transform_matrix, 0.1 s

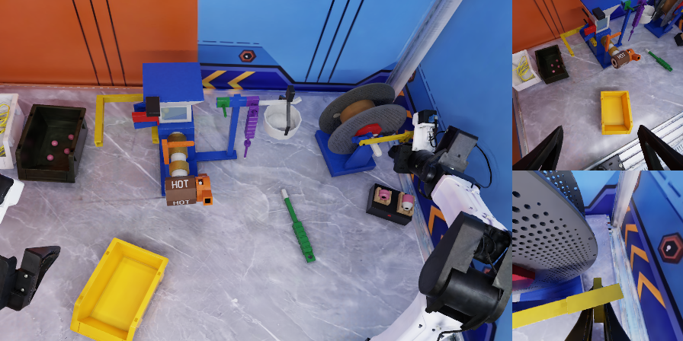R 489 -510 114, 78 -6 -63, -8 -100 0, 12. L 197 220 340, 62 -29 -73, -43 -90 0, 86. Camera 6 2 847, 50 -16 -85, -9 -99 14
right matrix: 0.626 -0.077 0.776 0.489 -0.048 -0.997 -0.060 -0.510 0.778 0.000 -0.628 0.114; gripper: 0.012
left matrix: 0.661 -0.425 0.618 0.197 -0.308 -0.905 -0.294 0.220 0.684 0.004 -0.729 0.340; gripper: 0.086

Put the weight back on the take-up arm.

right matrix: 0.635 -0.077 0.769 0.488 -0.047 -0.997 -0.061 -0.509 0.771 0.002 -0.637 0.113; gripper: 0.032
left matrix: 0.662 -0.425 0.618 0.197 -0.307 -0.905 -0.294 0.220 0.684 0.004 -0.729 0.340
